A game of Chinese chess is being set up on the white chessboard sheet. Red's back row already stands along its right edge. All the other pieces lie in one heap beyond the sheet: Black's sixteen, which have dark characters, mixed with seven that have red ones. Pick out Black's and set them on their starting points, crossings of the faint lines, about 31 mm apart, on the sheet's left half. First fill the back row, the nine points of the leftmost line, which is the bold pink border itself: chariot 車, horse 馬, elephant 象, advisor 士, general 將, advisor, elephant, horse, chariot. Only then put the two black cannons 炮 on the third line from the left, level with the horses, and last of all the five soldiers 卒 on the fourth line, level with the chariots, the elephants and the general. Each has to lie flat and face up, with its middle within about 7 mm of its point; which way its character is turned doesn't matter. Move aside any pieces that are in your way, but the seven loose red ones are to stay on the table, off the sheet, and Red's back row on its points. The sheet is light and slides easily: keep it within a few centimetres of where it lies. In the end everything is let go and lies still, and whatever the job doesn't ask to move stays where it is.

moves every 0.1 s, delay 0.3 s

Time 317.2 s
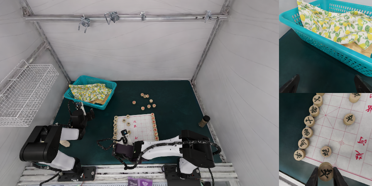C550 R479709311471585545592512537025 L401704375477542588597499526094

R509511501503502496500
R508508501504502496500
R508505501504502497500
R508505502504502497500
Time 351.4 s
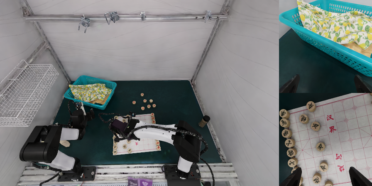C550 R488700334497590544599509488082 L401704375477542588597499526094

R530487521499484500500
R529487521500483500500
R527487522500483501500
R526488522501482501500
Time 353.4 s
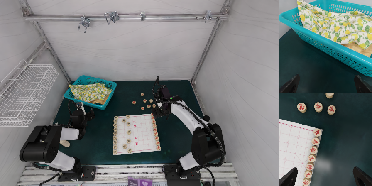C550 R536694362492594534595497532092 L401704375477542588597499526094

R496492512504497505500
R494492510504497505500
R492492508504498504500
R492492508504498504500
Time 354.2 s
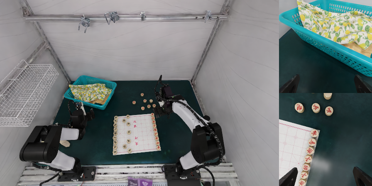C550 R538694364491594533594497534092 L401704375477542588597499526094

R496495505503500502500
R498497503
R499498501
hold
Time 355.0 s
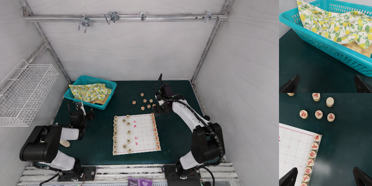C550 R536692366487592537594499535092 L401704375477542588597499526094

hold
hold
hold
hold
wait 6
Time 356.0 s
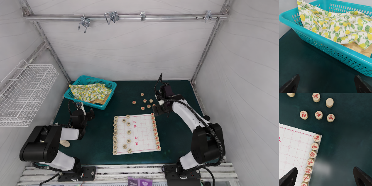C550 R536692366487592537594499535092 L401704375477542588597499526094

hold
hold
hold
hold
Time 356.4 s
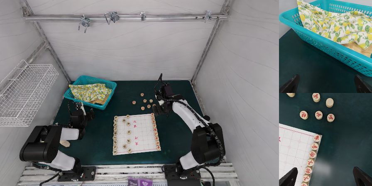C550 R536692366487592537594499535092 L401704375477542588597499526094

done
